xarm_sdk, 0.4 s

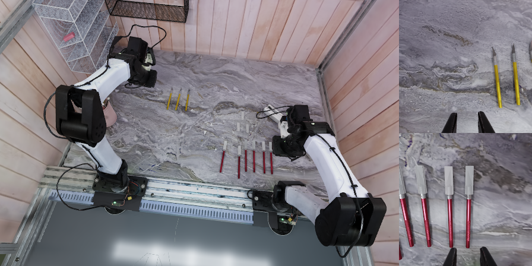R 168 -286 94, 16 3 -99, 1 -100 -3, 20. L 405 260 142, 48 -4 -88, -11 -99 -1, 21. Camera -192 -1 850, 47 3 -88, 11 -99 2
right.set_servo_cartesian([168.1, -285.6, 93.6, -178.5, -9.4, 0.6])
right.set_gripper_position(179)
left.set_servo_cartesian([404.8, 260.4, 142.4, -179.2, -28.7, -6.6])
left.set_gripper_position(187)

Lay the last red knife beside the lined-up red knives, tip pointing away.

right.set_servo_cartesian([160.1, -289.0, 123.3, -179.5, -15.1, -0.1])
right.set_gripper_position(192)
left.set_gripper_position(195)
